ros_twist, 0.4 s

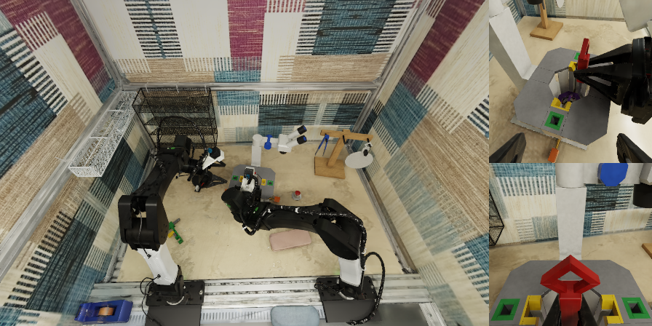R 366 23 194, 96 -21 -20, -22 -98 0, 14. L 375 135 229, 9 -87 -48, -99 -10 0, 80. Camera -112 56 884, 63 -1 -77, -3 -100 -1

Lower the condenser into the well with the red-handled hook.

right_twist: {linear: {x: 0.005, y: -0.001, z: 0.094}, angular: {x: 0.00, y: 0.00, z: 0.00}}
right_gripper: {position: 0.000}
left_twist: {linear: {x: 0.000, y: 0.000, z: 0.000}, angular: {x: 0.00, y: 0.00, z: 0.00}}
left_gripper: {position: 0.080}
